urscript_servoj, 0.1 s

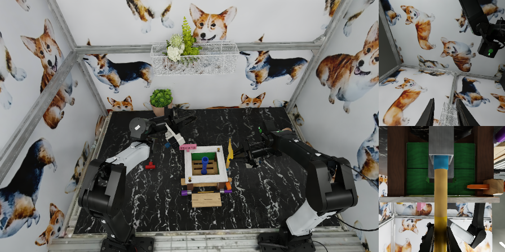R joints 5 95 64 -48 -65 102, 296 -122 167, -1 90 -43, -100 -1 0, 16. L joints -16 98 63 75 65 53, 346 41 381, 5 -97 25, 0 -25 -97, 28. Camera -130 61 891, 64 -1 -76, -3 -100 -1
servoj([0.0953, 1.6495, 1.1191, -0.8368, -1.1266, 1.7889]) # right
rq_move(213) # right
servoj([-0.2725, 1.7183, 1.0937, 1.3052, 1.1385, 0.9285]) # left
rq_move(178) # left

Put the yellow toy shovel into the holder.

servoj([0.0986, 1.6513, 1.0859, -0.7823, -1.1272, 1.8092]) # right
rq_move(255) # right
rq_move(179) # left
